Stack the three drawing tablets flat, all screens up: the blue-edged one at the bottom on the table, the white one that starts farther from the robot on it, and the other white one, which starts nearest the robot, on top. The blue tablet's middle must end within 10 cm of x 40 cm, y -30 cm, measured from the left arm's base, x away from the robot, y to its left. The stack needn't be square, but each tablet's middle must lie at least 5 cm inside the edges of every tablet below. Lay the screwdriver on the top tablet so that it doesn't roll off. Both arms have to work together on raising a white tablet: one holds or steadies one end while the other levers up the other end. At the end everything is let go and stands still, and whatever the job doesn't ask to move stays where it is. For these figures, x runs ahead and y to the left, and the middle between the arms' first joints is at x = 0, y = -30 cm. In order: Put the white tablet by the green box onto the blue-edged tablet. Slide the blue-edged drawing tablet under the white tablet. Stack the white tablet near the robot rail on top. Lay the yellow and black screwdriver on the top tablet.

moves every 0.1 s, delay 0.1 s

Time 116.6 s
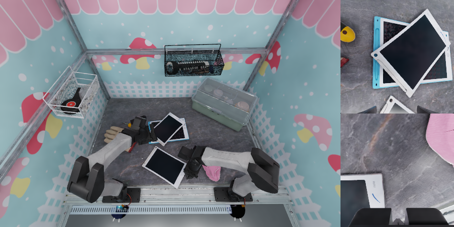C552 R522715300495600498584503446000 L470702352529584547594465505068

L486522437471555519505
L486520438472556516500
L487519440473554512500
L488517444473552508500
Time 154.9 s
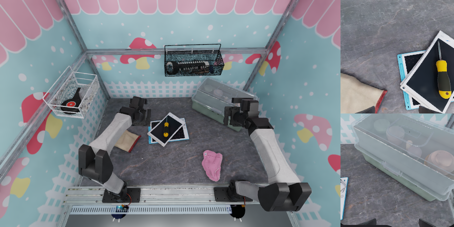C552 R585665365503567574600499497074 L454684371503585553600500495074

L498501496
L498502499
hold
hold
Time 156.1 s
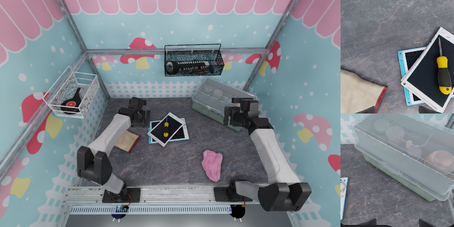C552 R585665365503567574600499497074 L454685369503586551600500495074

hold
hold
hold
hold
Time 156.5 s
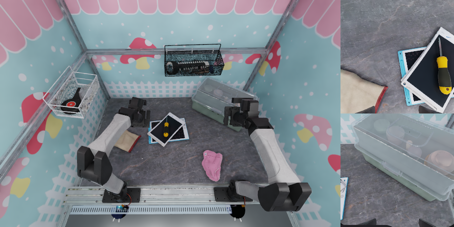C552 R585665365503567574600499497074 L454685369503586551600500495074

done
